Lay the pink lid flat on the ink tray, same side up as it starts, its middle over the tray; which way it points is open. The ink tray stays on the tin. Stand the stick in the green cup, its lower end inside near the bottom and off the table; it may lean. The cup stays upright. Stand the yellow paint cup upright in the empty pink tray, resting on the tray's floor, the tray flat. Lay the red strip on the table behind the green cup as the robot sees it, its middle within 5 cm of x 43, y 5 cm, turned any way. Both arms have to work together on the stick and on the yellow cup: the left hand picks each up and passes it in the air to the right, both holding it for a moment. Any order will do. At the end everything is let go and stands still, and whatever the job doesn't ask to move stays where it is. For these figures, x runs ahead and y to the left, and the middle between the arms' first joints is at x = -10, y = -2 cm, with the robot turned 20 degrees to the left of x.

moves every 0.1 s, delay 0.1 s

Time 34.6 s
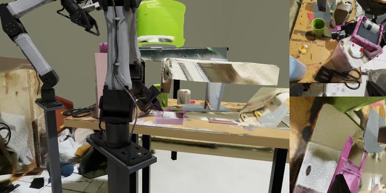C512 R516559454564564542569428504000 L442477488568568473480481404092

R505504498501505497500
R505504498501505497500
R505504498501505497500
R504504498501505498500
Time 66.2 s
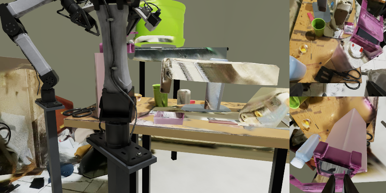C512 R479486440479590537454524415014 L442477488568568473480481404092

R492500497502503503490
R491500496502503503490
R491500495501503503490
R492500495501502503490
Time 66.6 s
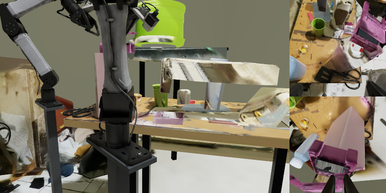C512 R477486439477590536451522415014 L442477488568568473480481404092

R494500497501502502490
R496501498
R496501497
R497501497
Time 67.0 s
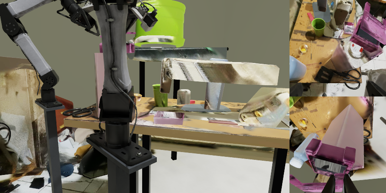C512 R476486439477590536450521416014 L442477488568568473480481404092

R497501498
R498500499
R499499501
R500499503
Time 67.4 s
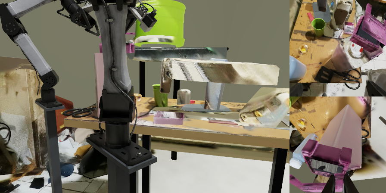C512 R476486437476590536449520416014 L442477488568568473480481404092

R500499504
R500499505
R500499505
R501498505
R501498505
R501498505
R501498505
R501498505
R501498505
R501498505
R501498505
R501498505
R501498505
R501498505
R501498505
R501498505
R501498505
R501498504
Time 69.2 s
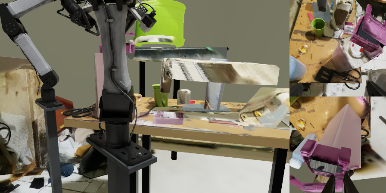C512 R475486437476590536449520416014 L442477488568568473480481404092

R501499503
hold
hold
hold
